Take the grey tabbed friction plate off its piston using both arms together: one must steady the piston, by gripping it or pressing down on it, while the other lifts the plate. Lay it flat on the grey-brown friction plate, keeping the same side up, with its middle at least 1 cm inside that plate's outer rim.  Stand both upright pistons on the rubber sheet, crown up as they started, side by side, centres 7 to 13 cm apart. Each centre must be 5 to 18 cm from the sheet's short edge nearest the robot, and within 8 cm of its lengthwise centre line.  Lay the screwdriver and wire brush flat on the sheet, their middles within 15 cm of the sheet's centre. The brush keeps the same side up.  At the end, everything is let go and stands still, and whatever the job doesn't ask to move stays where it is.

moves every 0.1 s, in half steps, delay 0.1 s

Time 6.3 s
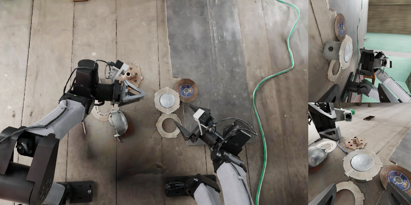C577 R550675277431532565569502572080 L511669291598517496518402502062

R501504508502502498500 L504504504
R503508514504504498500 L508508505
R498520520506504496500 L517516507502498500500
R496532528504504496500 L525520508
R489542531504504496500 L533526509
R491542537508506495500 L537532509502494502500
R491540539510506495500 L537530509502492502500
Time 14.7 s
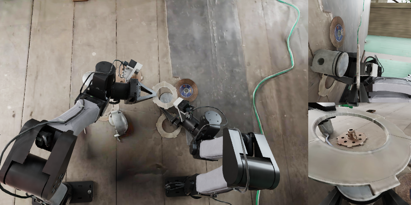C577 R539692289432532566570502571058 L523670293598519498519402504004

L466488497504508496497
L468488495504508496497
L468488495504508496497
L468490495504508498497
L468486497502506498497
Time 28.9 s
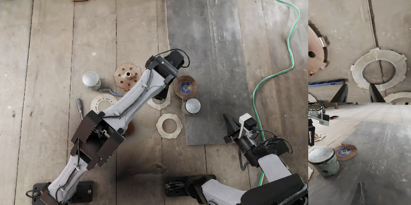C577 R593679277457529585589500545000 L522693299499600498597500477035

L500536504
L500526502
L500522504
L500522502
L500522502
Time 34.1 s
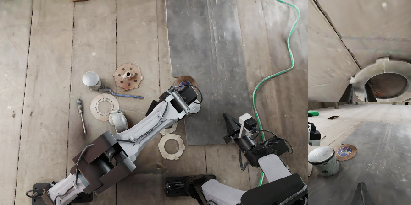C577 R593679277457529585589500545000 L529698276495600498590504456019

L522480478499504490490
L522480478499504490490
L522480478499504490490
L522480478499504490490
L522480478499504490490
L522480478499504490490
L522476478499504490490
L522472480501504492490
L522472480501504492490
L522472478499504490490
L522472478499504490490
L522472478499504490490
L522472478499504490490
L522472478499504490490
L520472482501504492490
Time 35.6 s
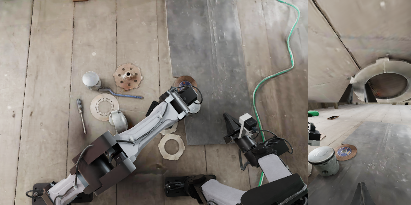C577 R593679277457529585589500545000 L530698275495600498590504456018

L517472485501502492490
L515472489501502492490
L510474497501500492490
L506476502501498492490
L502484504
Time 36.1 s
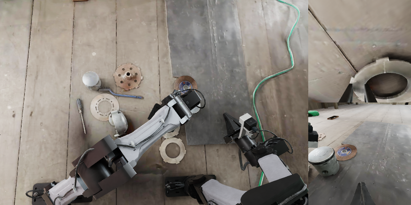C577 R593679277457529585589500545000 L532695273498600498589501454018

L500494506
L498502504
L498504502
L498504502
L498504502
L498504502
L498504502
L498504502
L498504502
L498504502
L498504502
L498504502
hold
L494494498500500504490
L491484493498500506490
L495468494
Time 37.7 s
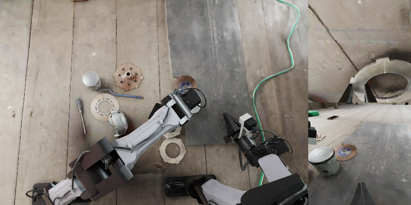C577 R593679277457529585589500545000 L532694272499600498589500454019

L498454494500500502490
L509454491504500498490
L512460481504500496490
L515464463504498496490
L518466447506498495490
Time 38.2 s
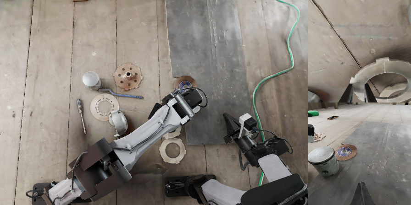C577 R593679277457529585589500545000 L532691272498600497589501455019

L518472427
L516480421504500496490
L522484428504500494490
L521486434504498494490
L522490446505498492490
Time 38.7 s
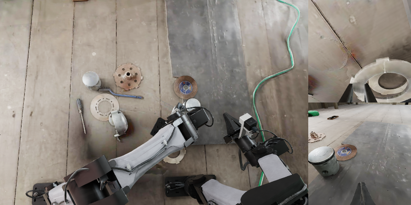C577 R593679277457529586589500545000 L534689257496600497588502453019

L524492454507498491490
L523502470507498491490
L522512480507500491490
L519516491505500490490
L514520495505500492490
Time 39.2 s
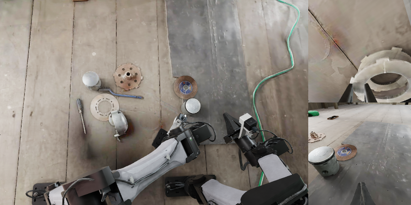C577 R593679277457529586589500545000 L535692250497600497588502452019

L510516497504500494490
L506516495502500496490
L508510495
L508506495
L510502497
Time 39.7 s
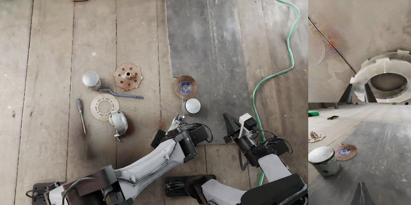C577 R593679277457529586589500545000 L535695249497600498588501452019

L508502497
L508502495
L508502495
L506502495
L504502496
hold
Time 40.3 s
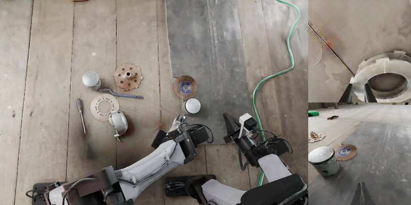C577 R593679277457529586589500545000 L536695249498600498588501452019

hold
hold
hold
hold
L500502500502500500515
L502504500502500500515
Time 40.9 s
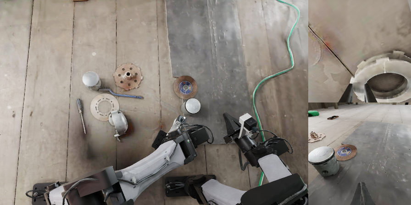C577 R593679277457529586589500545000 L536695249499600498588500452020

L502508500500500500511
L502510502
L500516502
L498520500
L496522500
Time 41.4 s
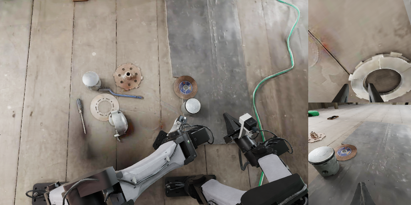C577 R593679277457529586589500545000 L537696249500600499588499452032

L494522500
L496518500
L496516500
L498514500
L496514500
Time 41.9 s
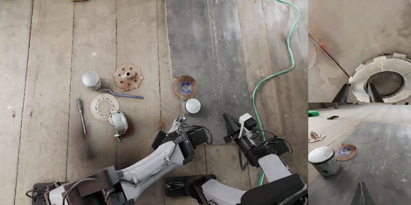C577 R593679277457529586589500545000 L536697249500600499588499452032

L496514500
L494512500
L496512500
L496512500
L496510500
L498506500
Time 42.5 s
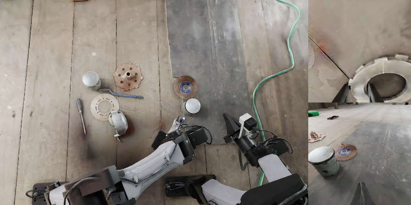C577 R593679277457529586589500545000 L536698249500600499588500452032

L498504500
L498504500
L498504500500500502493
L498504500500500502493
L496504500500500502486
L494504502500500504486
L494504502500500504487
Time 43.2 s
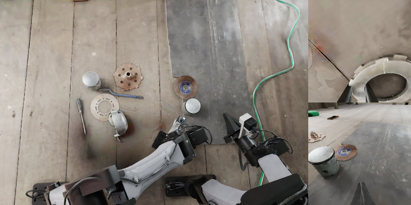C577 R593679277457529586589500545000 L537698249500600498588499452021

L494504502500500504493
L494504500500500504493
L494504500500500504493
L494504500
L494504502
L494504500
L496504500
L496504500
L494504500
L494504502
L492496501
L490488501
L489488513
L490486523
L489486535
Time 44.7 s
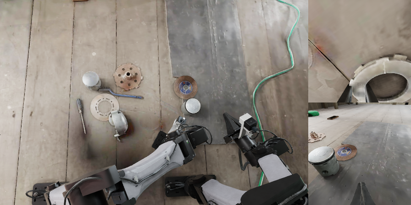C577 R593679277457529586589500545000 L537698249500600498588499452021

L488486547
L490486553
L491486555
L493486556
L493486556504506500490
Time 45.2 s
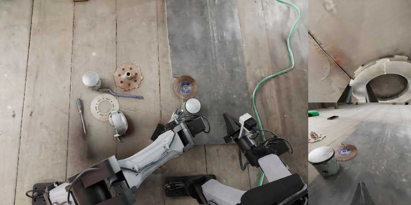C577 R593679277457529586589500545000 L535698255499600496589499454021

L493486556504506502490
L493486556504506502490
L493486556504506500490
L493488556504506500490
L494488550506504500490
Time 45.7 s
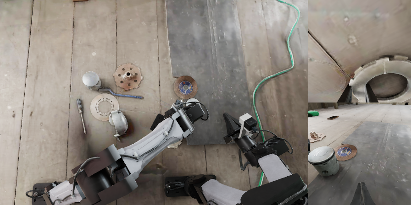C577 R594679277457529586589500545000 L535698265499600496588499453021

L496490546506504500490
L497490542506504498490
L497492540506504498490
L497492534506504498490
L498492528506504498490
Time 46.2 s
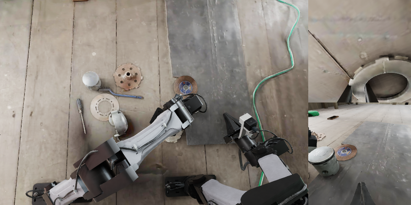C577 R594679277457529586589500545000 L534698269499600495588499453021

L500492524506504500490
L500492522506502500490
L500492522506502498490
L500492522506502498490
L498492522506502498490
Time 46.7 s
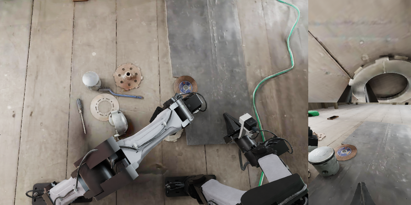C577 R594679277457529586589500545000 L534698270499600495588499453021

L500492520506502498490
L501492516
L505492508
L508492503
L508494503
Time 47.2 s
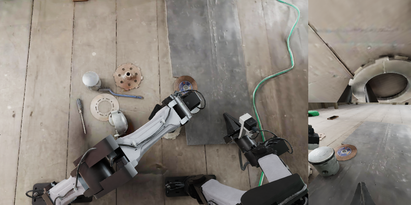C577 R594679277457529586589500545000 L533698272498600497588500452021

L508494503
L508494501
L508494501
L506494498
L506494498
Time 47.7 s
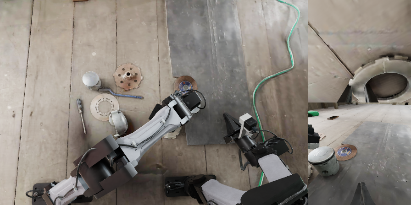C577 R594679277457529586589500545000 L533697273498600498588501452021

L506496496
L504496496
L504496498
L502496498
L502496498
L500498496
L500498496
hold
R500500500500500500540 L500498498500500500514
R500500500500500500540 L500498500500500500514
R500500500500500500540 L500498500500500500511
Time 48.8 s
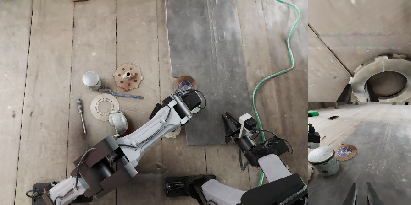C577 R594679277457529586589500545027 L534697273499600499588501452028

R500500500500500500540
R500500500500500500540
R500500500500500500524
R500500500500500500508
hold
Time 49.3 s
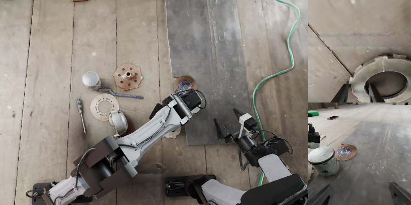C577 R594679277457529586589500545089 L534697273499600499588501452034

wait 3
R500498500496502498500 L491484493498500502500
R500496500492504497500 L485468489496500504500
R500490498486506495500 L479448492498498504500
R502484498481510492500 L476428496500496502500
R500480496473514490500 L459424511502492498500
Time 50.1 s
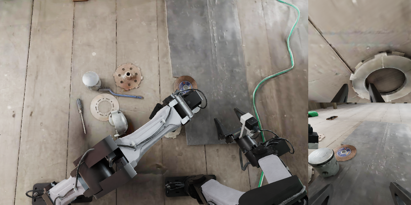C577 R594677278460531586591500543089 L533694272498600498588501452034

R495480494465516489500 L444428526504486494500
R489482491457520490500 L406434543504478494500
R485484489452522492500 L376446546504472498500
R485484489448526494500 L350456544502466502500
R487484489447528492500 L346456542504464500500
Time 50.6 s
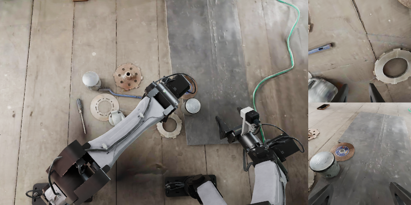C577 R592671278468547582593499537089 L520682281503600503594498465034

R487484489447530490500 L341456535504468500500
R485488487447532488500 L339454529504472500500
R483492487449534488500 L332456514506470502500
R481494486449536486500 L325460500506468502500
R481496490453534484500 L319466477506464504500
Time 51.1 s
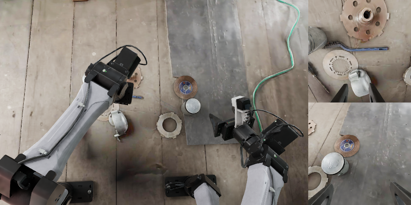C577 R583667278477570567596505528089 L488671291505599509600496492034

R481494490457534482500 L318468467506462504500
R483496491459534483500 L322476445505460506500
R485494493463534483500 L327482432505458508500
R486496495463532483500 L337490411503458508500
R489502493463532483500 L341494401505456510500
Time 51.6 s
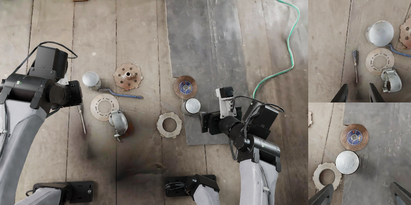C577 R572666278485586549598506519089 L452663286501598518597495524034

R493502493463530485500 L359502386503456510500
R494500496465528483500 L374510375501458510500
R498496502471526484500 L400518375499460510500
R500494504475524484500 L416524377499460510500
R498496506483520487500 L433528382497462510500
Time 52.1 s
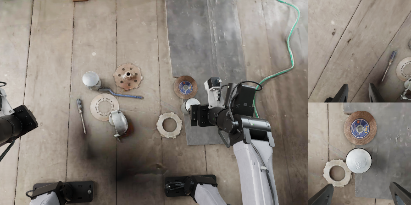C577 R565667279490595530599507509089 L424660265490597524582495556034

R493498507487518487500 L441530387497460510500
R495502508491514487500 L457528410493470507500
R501504508493510487500 L471528431492480505500
R511502507497510486500 L487524459492492503500
R517496507499508486500 L496524472492498501500
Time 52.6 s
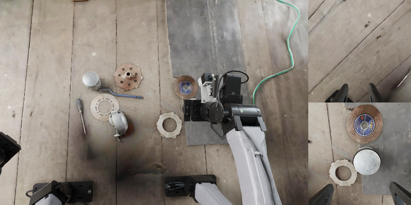C577 R560669280492597521600508502089 L413663247480596521566497575034

R518492505501506486500 L499520482492500501500
R518492505501504486500 L499518484494500502500
R518492505501504486500 L499518484494500502500
R517492507501504486500 L499518484494500502500
R516494505501504488500 L499514488
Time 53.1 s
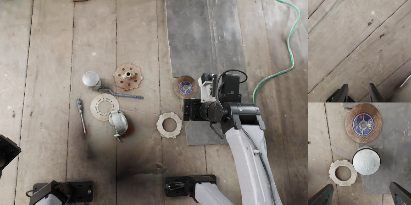C577 R561668280493597521600507501089 L413664246480596520566498575034

R514498503501502490500 L496506494
R510500501500502494500
R504500500
hold
hold
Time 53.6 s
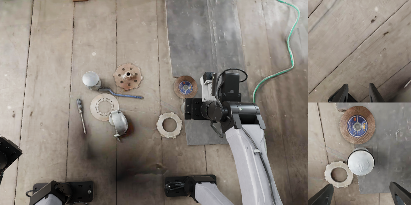C577 R563668281499598522600502499089 L413665244479596518566500575034

hold
hold
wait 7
R499510514504498500500
R500522526508498501500
R499546534508498501500
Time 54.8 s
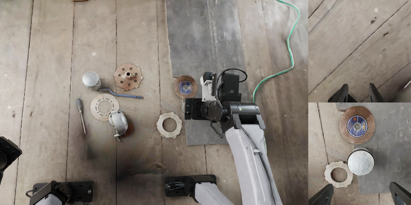C577 R563668281499597522600501499089 L413665244479596519566500575034

R501570540508498501500
R499584534
R502584530506498500500
R500570520504498500500
R501556510500498500500
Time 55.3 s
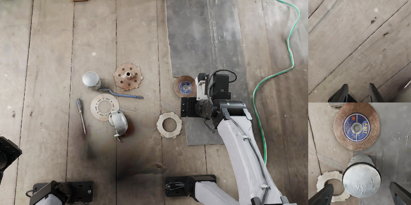C577 R563680284499598521600501499090 L413665244479596519566500575034

R501536508
R502522506
R502514504
R502514502
R502514500
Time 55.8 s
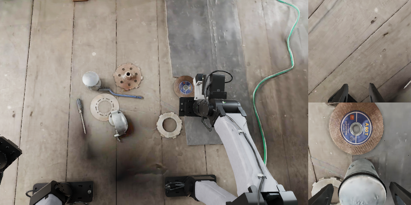C577 R563685285499598521600501499090 L413665244479596519566500575034

R502512500
R500508502
hold
hold
hold
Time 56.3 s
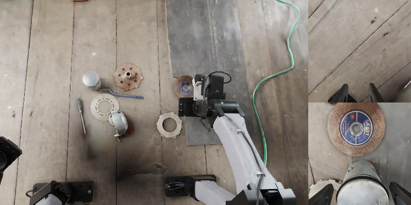C577 R563686285499598521600501500090 L413665244479596519566500575034

hold
hold
R500500498500502500493
R500500498500502500493
R500500498500502500486
R500498500500502500486
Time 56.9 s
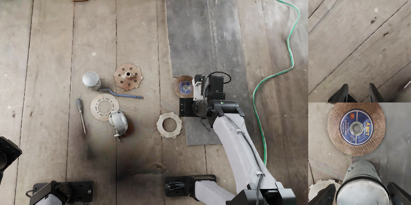C577 R563687285499598521600501500081 L413665244479596519566500575034

R500498500500502500486
R500498500500500500486
R502498500500500500486
R500498500500500500493
R500498500500500500493
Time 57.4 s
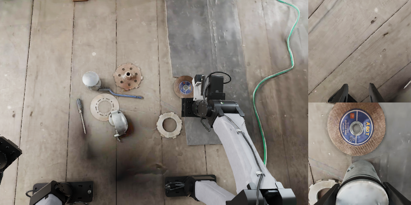C577 R563687285499598521600501500068 L413665244479596519566500575034

R500498500500500500493
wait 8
R501490492496500500490
R499482484494500502490
R499462486494500502490
R499442486
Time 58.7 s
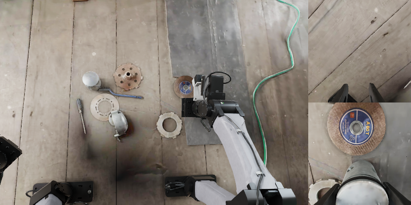C577 R563686284499598520600501500068 L413665244479596519566500575034

R506428495
R512422501
R526426500506498500490
R539432495506496500490
R553442492506494500490
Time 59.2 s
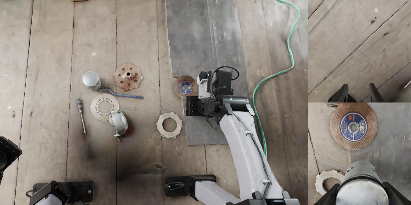C577 R566677284499598518600501499068 L413665244479596519566500575034

R563446491508492503490
R579454492508492503490
R589458491510490501490
R595466494510490501490
R597474494510490501490
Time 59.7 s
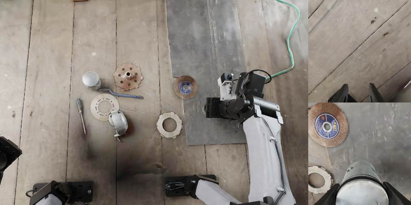C577 R583673282500598518600501496068 L413665244479596519566500575034

R588486499510490501490
R580500502508490501490
R564516507508490501490
R555520513510490499490
R544524522512492497490
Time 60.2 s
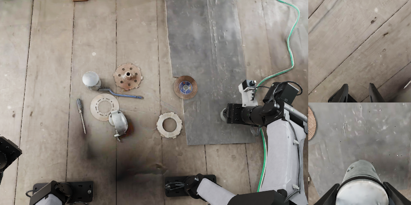C577 R600674277500598518600501494068 L413665244479596519566500575034

R532534525512494497490
R516546519510494499490
R505554512508494501490
R499546508506496502490
R498534506504496504490
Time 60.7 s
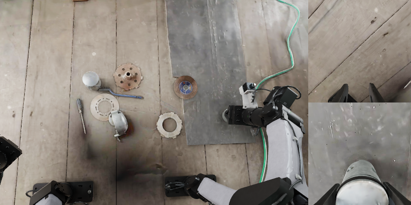C577 R604682277501598519600500496068 L413665244479596519566500575034

R501518510506498502490
R501510510506498502490
R501506510506498502490
R499506508506498502490
R499506508506498502490
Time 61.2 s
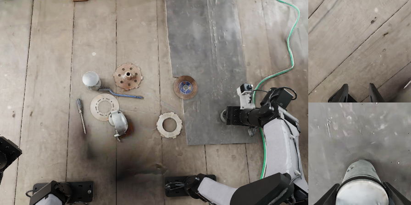C577 R604685277500598519600500496068 L413665244479596519566500575034

R499506508506498502490
R500504506
R500502506
hold
hold
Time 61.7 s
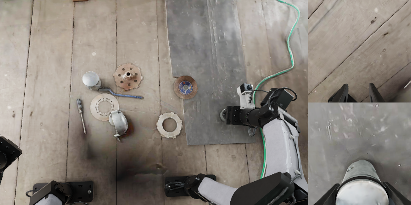C577 R604685278499598521600501497068 L413665244479596519566500575034

hold
hold
hold
R500500498500500500523
R500500498500500500523
R500500498498500500516
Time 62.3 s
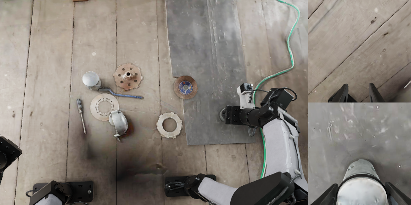C577 R604685279499598522600501497081 L413665244479596519566500575034

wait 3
R493488487494500504500
R486476477492500505500
R488448477492500505500
R492418479496500504500
R496406494502500498500
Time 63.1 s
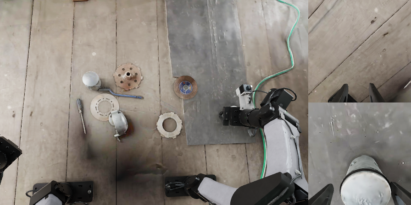C577 R603684277497598518600504497089 L413665244479596519566500575034

R494410498506500496500
R470432502504502496500
R449450506504502496500
R416460515504500498500
R394466518506498496500
